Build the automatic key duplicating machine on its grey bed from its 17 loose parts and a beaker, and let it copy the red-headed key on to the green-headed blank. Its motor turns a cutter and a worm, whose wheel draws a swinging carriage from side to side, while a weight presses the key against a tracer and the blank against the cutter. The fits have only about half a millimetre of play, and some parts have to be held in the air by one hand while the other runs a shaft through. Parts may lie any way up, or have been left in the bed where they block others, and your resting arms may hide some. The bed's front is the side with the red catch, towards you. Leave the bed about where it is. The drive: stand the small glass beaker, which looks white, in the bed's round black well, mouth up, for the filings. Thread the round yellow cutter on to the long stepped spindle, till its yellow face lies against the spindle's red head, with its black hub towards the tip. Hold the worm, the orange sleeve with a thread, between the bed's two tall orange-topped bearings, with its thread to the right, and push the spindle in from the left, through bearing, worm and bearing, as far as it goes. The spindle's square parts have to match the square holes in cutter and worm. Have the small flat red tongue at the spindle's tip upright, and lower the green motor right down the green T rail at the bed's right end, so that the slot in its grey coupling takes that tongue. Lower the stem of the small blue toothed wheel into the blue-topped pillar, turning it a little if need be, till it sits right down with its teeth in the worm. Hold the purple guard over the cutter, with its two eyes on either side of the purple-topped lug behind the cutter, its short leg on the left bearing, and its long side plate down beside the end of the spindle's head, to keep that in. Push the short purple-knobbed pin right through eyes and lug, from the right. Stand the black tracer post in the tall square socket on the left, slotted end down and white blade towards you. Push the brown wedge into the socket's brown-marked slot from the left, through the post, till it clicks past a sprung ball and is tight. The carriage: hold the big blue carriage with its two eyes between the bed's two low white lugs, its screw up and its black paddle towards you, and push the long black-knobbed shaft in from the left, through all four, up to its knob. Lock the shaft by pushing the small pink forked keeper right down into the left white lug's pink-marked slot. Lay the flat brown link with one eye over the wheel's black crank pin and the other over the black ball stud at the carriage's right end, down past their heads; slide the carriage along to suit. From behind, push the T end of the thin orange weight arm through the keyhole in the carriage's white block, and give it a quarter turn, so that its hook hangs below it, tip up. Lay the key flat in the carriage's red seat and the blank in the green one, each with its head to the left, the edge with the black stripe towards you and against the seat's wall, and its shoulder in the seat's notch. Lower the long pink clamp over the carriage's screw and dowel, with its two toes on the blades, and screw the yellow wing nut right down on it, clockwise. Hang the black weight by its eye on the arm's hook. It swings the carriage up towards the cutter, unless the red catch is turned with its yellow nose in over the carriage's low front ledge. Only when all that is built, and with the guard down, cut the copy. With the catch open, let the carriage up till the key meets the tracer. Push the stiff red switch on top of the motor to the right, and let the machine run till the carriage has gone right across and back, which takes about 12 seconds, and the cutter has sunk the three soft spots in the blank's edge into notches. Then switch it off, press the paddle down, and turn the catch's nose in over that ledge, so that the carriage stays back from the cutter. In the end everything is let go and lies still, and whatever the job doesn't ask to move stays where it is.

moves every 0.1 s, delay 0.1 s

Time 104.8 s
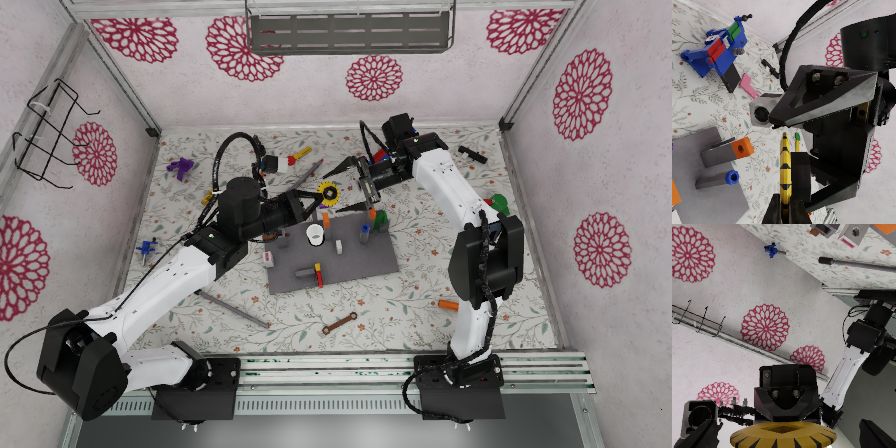C564 R495665347408532479534546418073 L490661344578532554552419472005

R494492500506502499500
R494494498505501499500
R495491497505501499500
R496489497506501499500
R498489497506501499500
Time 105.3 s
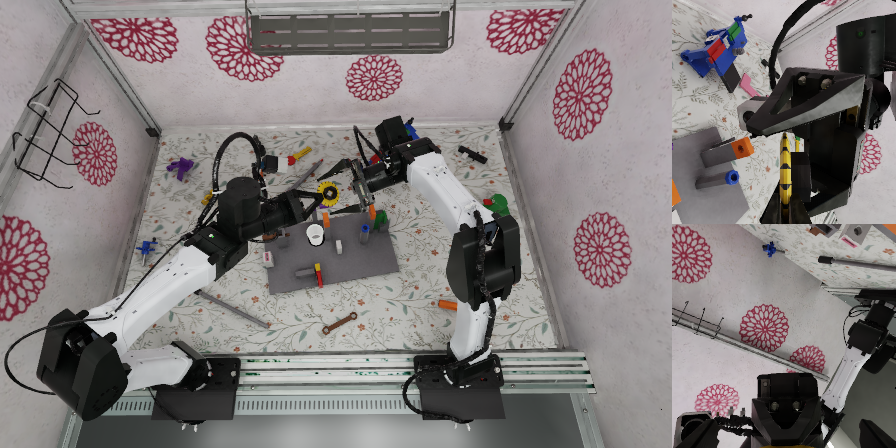C564 R492667346408531478535545418073 L490661344578532554552419472005

R500488498507502499500
R502487500507502499500
R502487501507502499500
R502487501507502499500
R502487501507502499500
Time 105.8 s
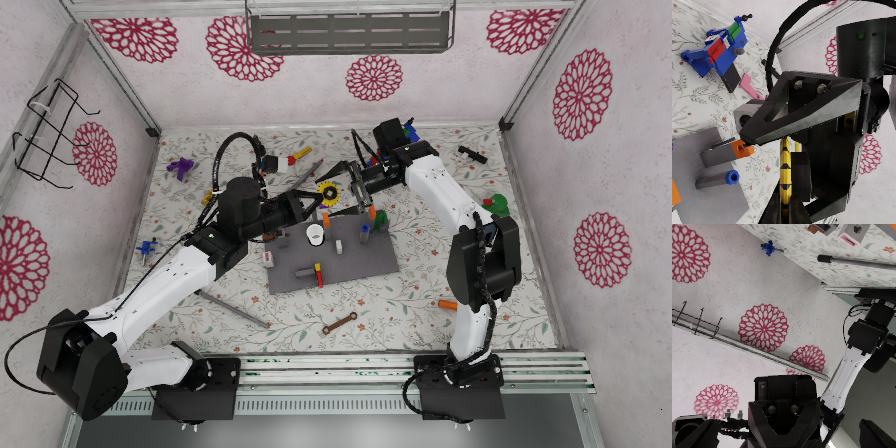C564 R491667346408531478535545418073 L490661344578532554552419472005

R502488500506501499500
R502493500504501499500
hold
R500502502
hold
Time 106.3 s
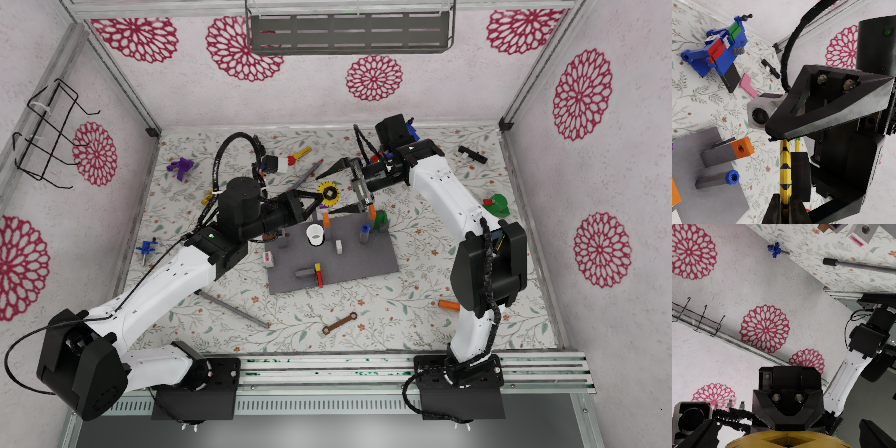C564 R491664346408533481534549420073 L490661344578532554552419472005

hold
R500500501500500500460
R500500501500500500460
R500500501500500500460
R500500501500500500460
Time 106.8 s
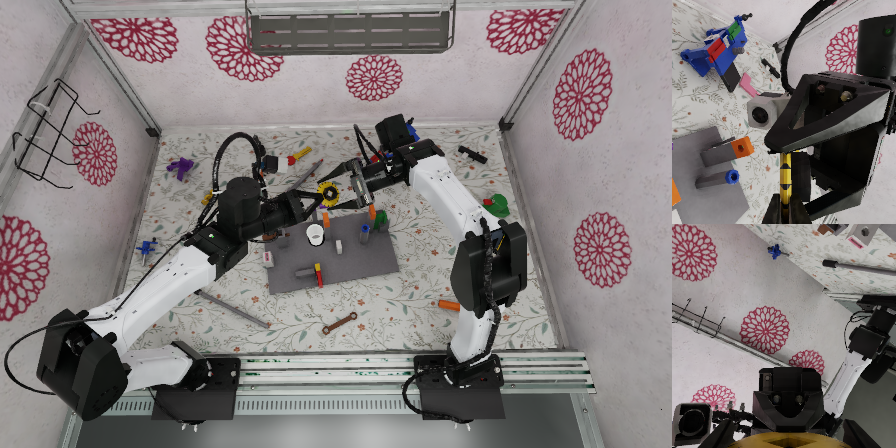C564 R491664346408534481534549420056 L490661344578532554552419472005

R500500501500500500460
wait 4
L500500500500500500516
L500500500500500501516
L500500500500500501513
hold
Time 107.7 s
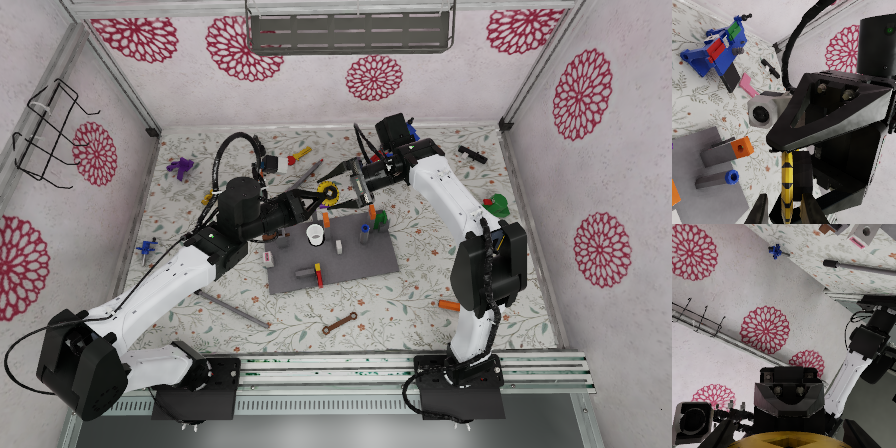C564 R491663346408534482534550420056 L490661344578532554552419472020

R500502500
hold
R500502500 L494498494500501500500
L487498488499501501500
L480495483
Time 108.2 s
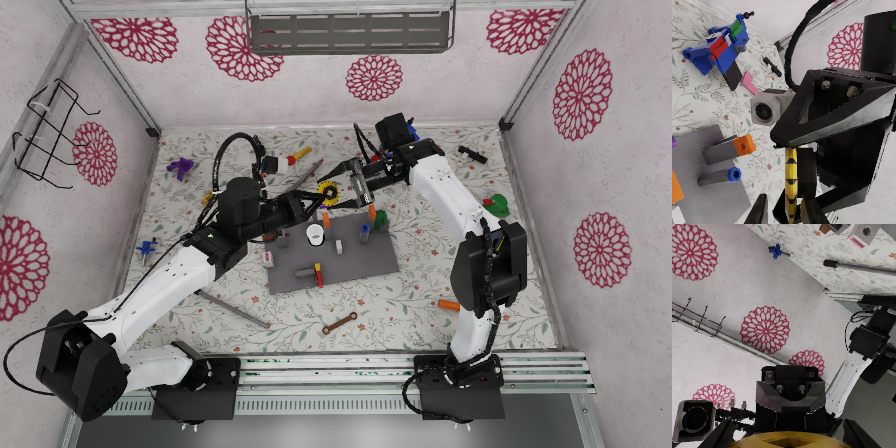C564 R491663346408534482534550420056 L490661343577532554553420473020

L476496480
L475503486501503506500
L474511493504504510500
L476524507506505516500
L479534516507505520500
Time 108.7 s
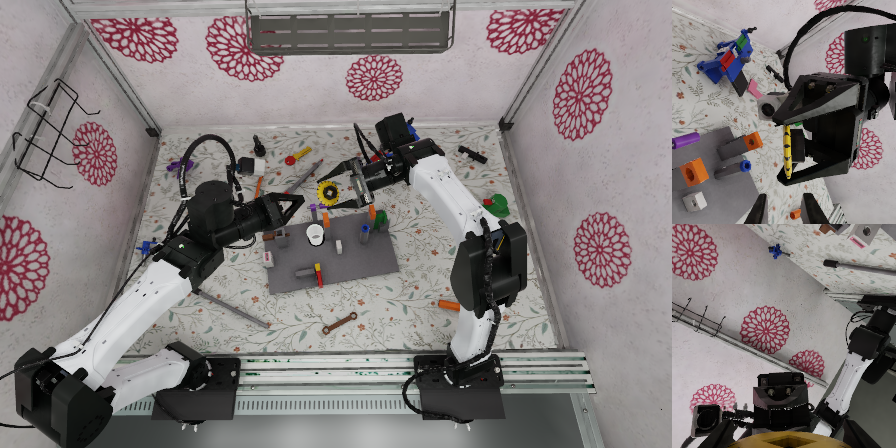C564 R491663346408534482534550420056 L479656340575532557556424468020

L487532514505505516500
L490534518504506517508
L489532521505506517508
L490527522505506515505
L489528523505506515506
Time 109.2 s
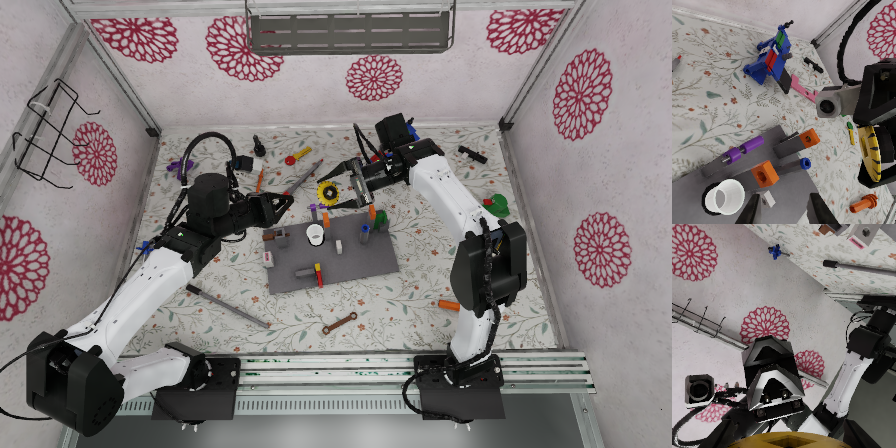C564 R491664346408534482534550420056 L471668347568544558571440462027

L488528524506507515506
L488527523506507515500
L488531523505508515506
L487532523505508515506
L487532523504508515500
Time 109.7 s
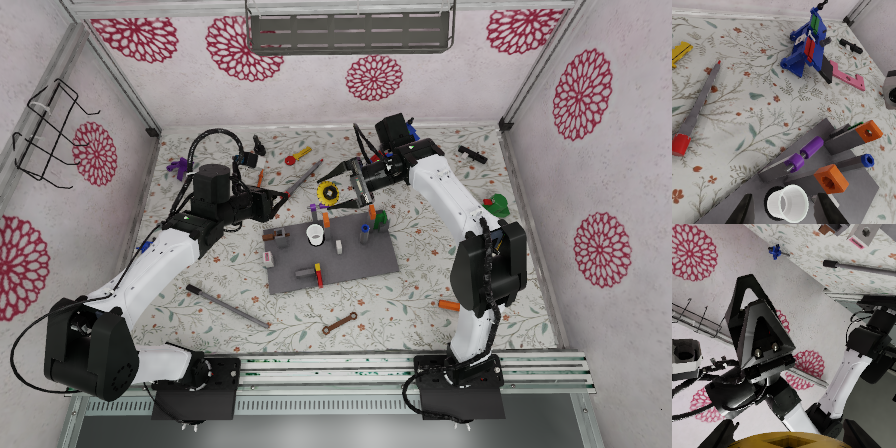C564 R491664346408534482534550420056 L465679356562554558579457455036

L486535522503508515500
L486537522503509514500
L485538521503509514500
L484541521502508514500
L486541520502509513500
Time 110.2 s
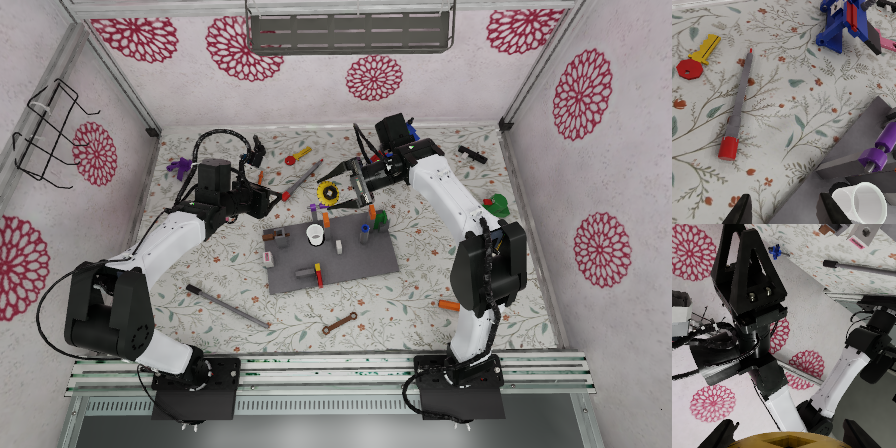C564 R491664346408534482534550420056 L459692364556562555581474447038

L486539520502508512500
L490528514501506508500
L493525513501504506500
L495522513501503505500
L495524514500502505500
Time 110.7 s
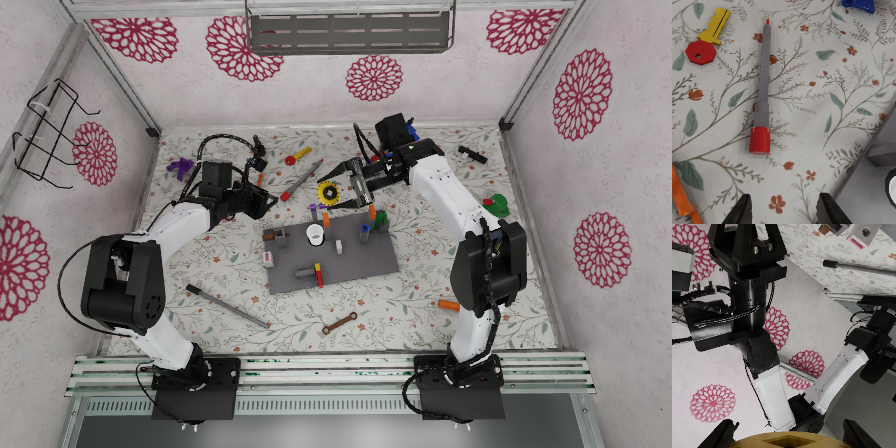C564 R491664346408534482534550420056 L454703369552568551579484440038

L494525512499501504500
L494521510499501503500
L497517509
L499515508
L501515507499500501500
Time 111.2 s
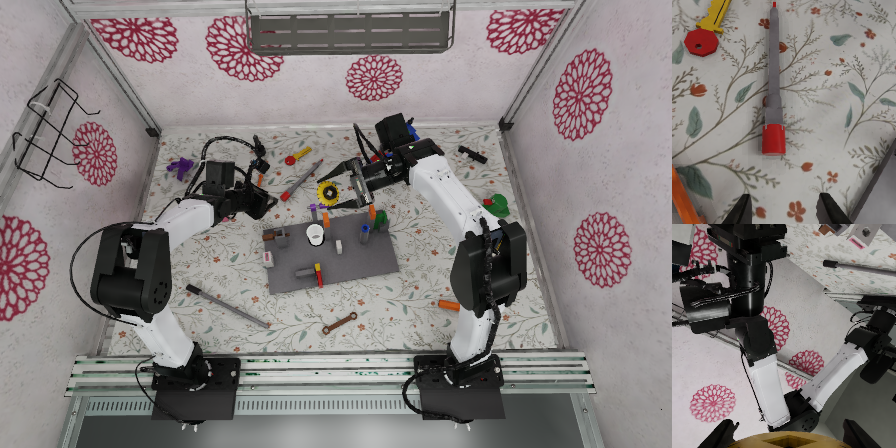C564 R491664346408534482534550420056 L453709372551570549578487438038

L502517507
L502517506
L503517506498500501500
L502514505
L501511504
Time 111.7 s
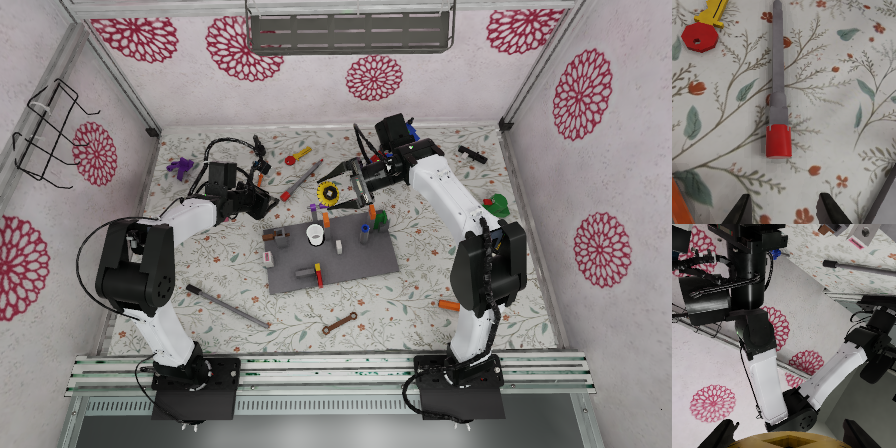C564 R491664346408534482534550420056 L453712373550571549578488438038

L501509503
L501509503
L501509502
L501509503
L501508502
L501505501
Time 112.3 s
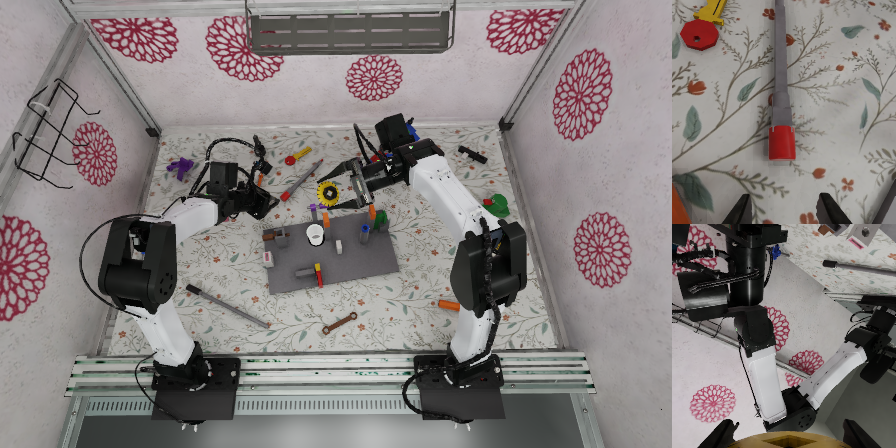C564 R491664346408534481534550420056 L453714374550572549578488438038

hold
hold
hold
L504502509507498503500
L507505517514496505500
L511512513513497506500
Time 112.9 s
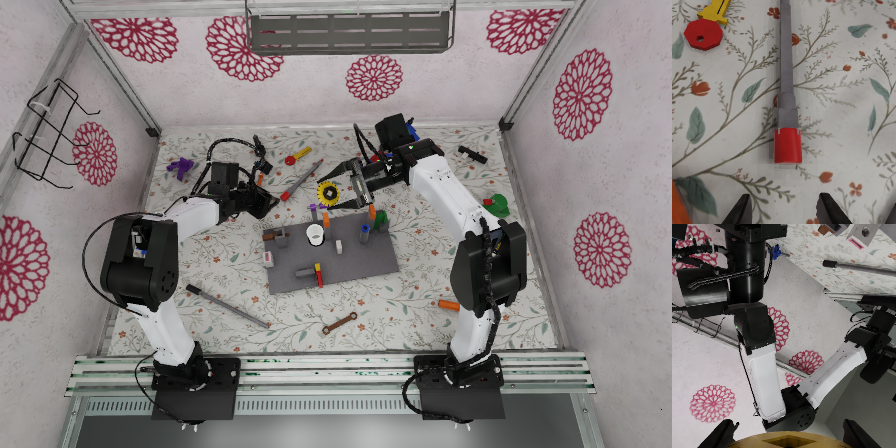C564 R491664346408534481534550420056 L453714376548571552578491439038

L511519503508498505500
L507519498503498503500
L504516500502498502500
L503513502
L504512502
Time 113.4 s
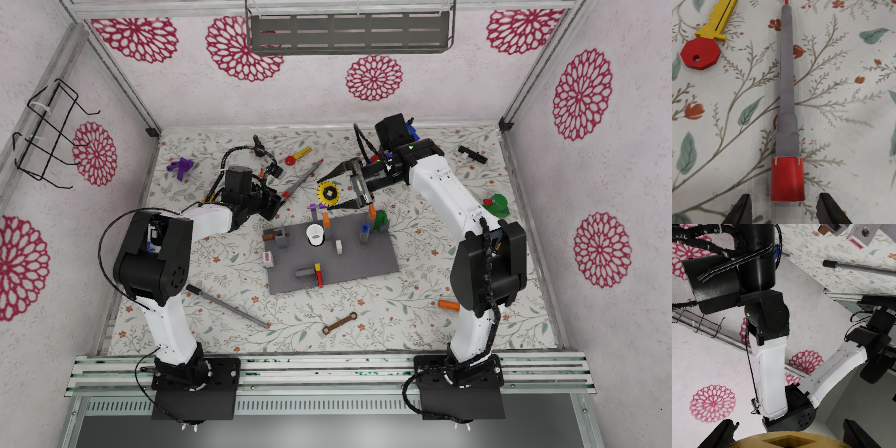C564 R491664346408534481534550420056 L457719379544568559579501439038

L503509500
L504507501
L504505503
L506506504
L506506504500500500500
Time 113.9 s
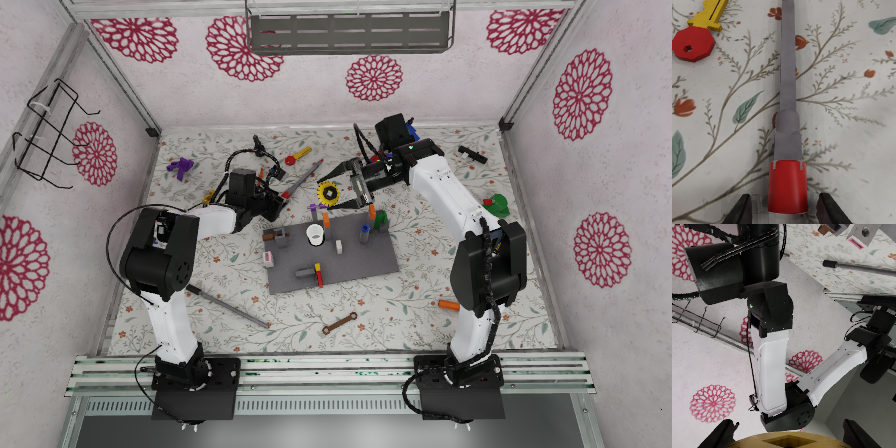C564 R491664346408534481534550420056 L458723379543569559580501440038

L505503502
L503500501
L502499500
L502499500
L502499500
hold
L501499500500500499462
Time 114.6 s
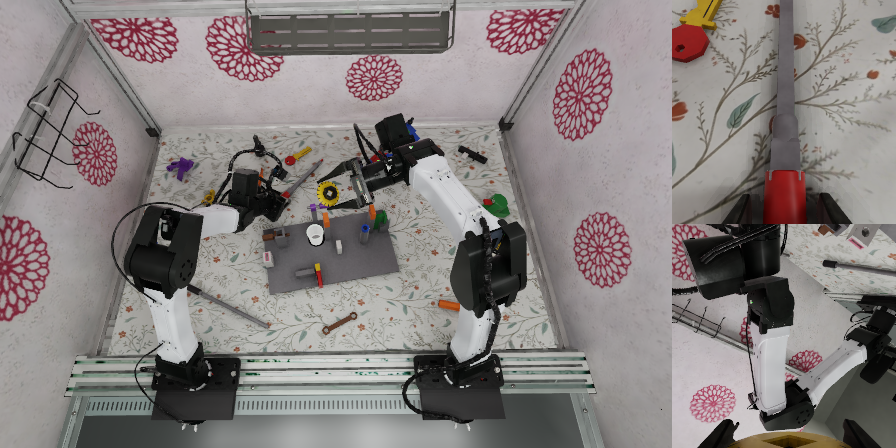C564 R491664346408534481534550420056 L459724380543569558580501440038

L500500500500500500462
L500500500500500500480
L500500500500500500480
L500500500500500500480
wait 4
L499493495497501501490
L498487490494501502490
L496474484493506503490
L495462477492511505490
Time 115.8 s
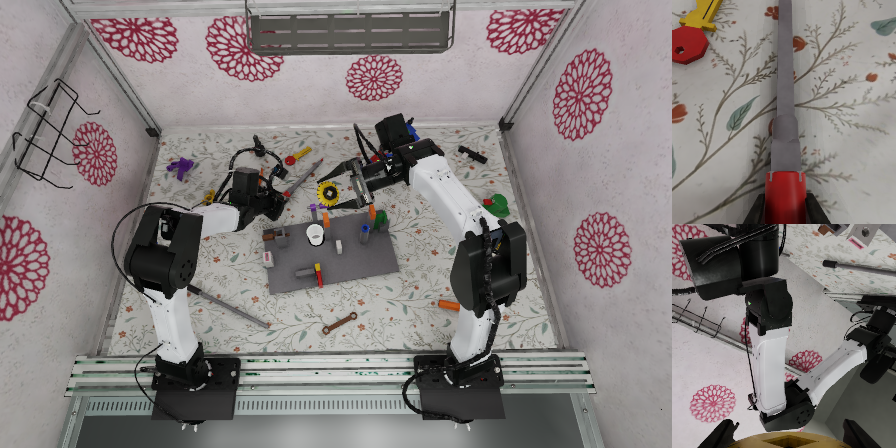C564 R491664346408534481534550420056 L459723380543570557580500440021

L494458476493513505490
L496452474496517503490
L493452471497518502490
L490453467497520502490
L491454462497521501490
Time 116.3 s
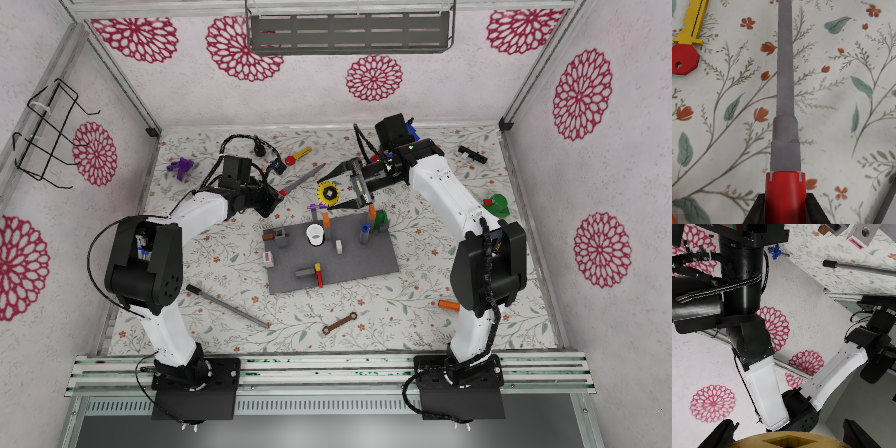C564 R491664346408534481534550420056 L457710373545576546570502429021

L493455459497523500490
L494458455497523499490
L495460453497523497490
L495462450497523496490
L496461448498523495490
